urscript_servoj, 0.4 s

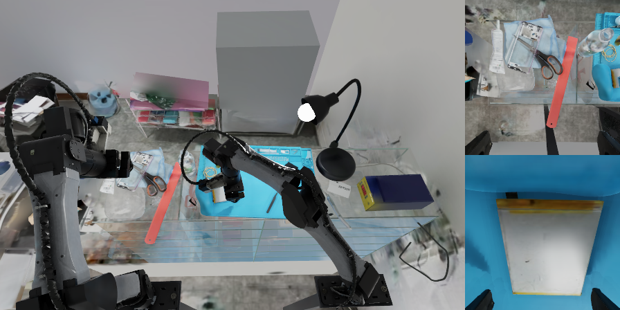R joints 46 146 131 -77 0 -53, 334 39 26, -2 -2 -100, 99 17 -3, 83. L joints 13 78 97 -84 7 12, 278 353 301, 44 -1 -90, -1 -100 1, 93. Camera -80 43 888, 55 -1 -84, -3 -100 -1
servoj([0.8059, 2.5496, 2.2937, -1.3492, -0.0018, -0.9322]) # right
rq_move(27) # right
servoj([0.2259, 1.3607, 1.6917, -1.4587, 0.1152, 0.2071]) # left
rq_move(0) # left

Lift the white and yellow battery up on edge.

servoj([0.8033, 2.5187, 2.2114, -1.2699, -0.0032, -0.9235]) # right
rq_move(26) # right
